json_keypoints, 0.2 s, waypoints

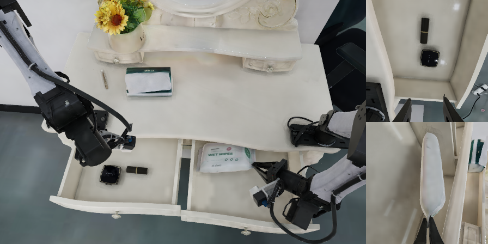R -101 -200 121, 51 73 -46, 37 30 88, 2. L -136 270 227, 1 0 -100, -100 -9 -1, 39. Camera -384 0 908, 47 6 -88, 9 -100 -1
{"right": {"points": [-162.2, -286.8, 175.7, -104.7, -203.0, 111.0, -96.6, -196.4, 130.3]}, "left": {"points": [-136.8, 270.3, 346.8, -165.1, 267.5, 226.5, -106.5, 273.0, 227.0]}}

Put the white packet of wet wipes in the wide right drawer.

{"right": {"points": [-155.8, -287.0, 163.2, -101.7, -209.8, 88.3, -94.6, -201.2, 104.9]}, "left": {"points": [-136.8, 269.6, 346.8, -166.0, 267.4, 226.6, -106.6, 272.7, 226.9]}}
